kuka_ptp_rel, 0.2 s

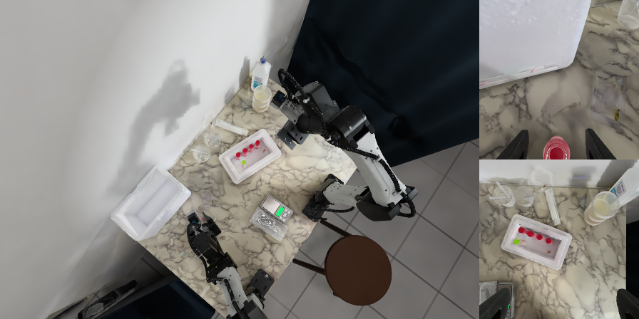R joints -12 76 99 -84 -5 -12, 273 -270 319, 50 0 -87, 3 -100 2, 94. L joints -14 84 19 26 4 3, 330 137 44, 75 -25 -61, -32 -95 0, 50. Camera 214 39 1088, 13 -17 -98, -78 -62 0

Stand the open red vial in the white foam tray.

L: PTP_REL {A1 0.04, A2 -0.09, A3 -0.09, A4 0.06, A5 0.03, A6 0.02}
L: GRIP(49.6)
